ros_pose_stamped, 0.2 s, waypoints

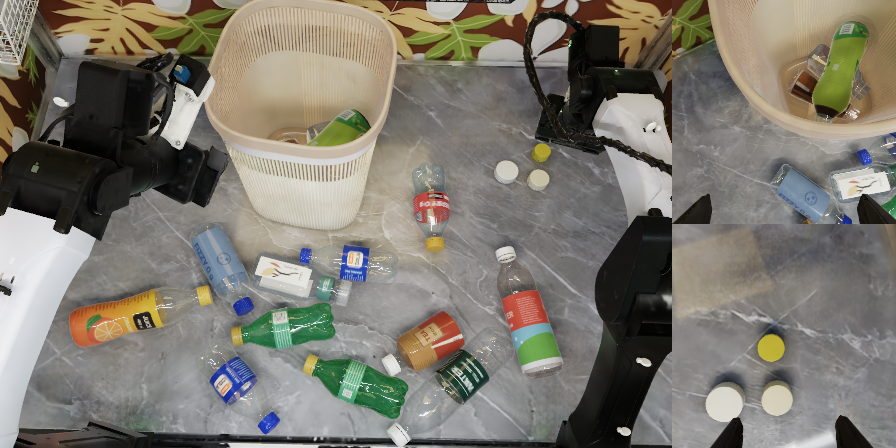R 509 -346 123, 35 -19 -92, -33 -94 7, 49. L 359 201 299, 61 -21 -76, -43 -90 -10, 83. Camera -20 20 912, 42 0 -91, 2 -100 1
right_pose: {position: {x: 0.5091, y: -0.3460, z: 0.1229}, orientation: {x: 0.967, y: -0.156, z: 0.192, w: 0.068}}
right_gripper: {position: 0.0492}
left_pose: {position: {x: 0.3591, y: 0.2006, z: 0.2993}, orientation: {x: 0.911, y: -0.226, z: 0.342, w: 0.030}}
left_gripper: {position: 0.0826}

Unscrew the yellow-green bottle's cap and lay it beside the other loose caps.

right_pose: {position: {x: 0.5095, y: -0.3461, z: 0.1263}, orientation: {x: 0.966, y: -0.157, z: 0.195, w: 0.064}}
right_gripper: {position: 0.0495}
left_pose: {position: {x: 0.3601, y: 0.2136, z: 0.3005}, orientation: {x: 0.901, y: -0.227, z: 0.369, w: 0.000}}
left_gripper: {position: 0.0836}
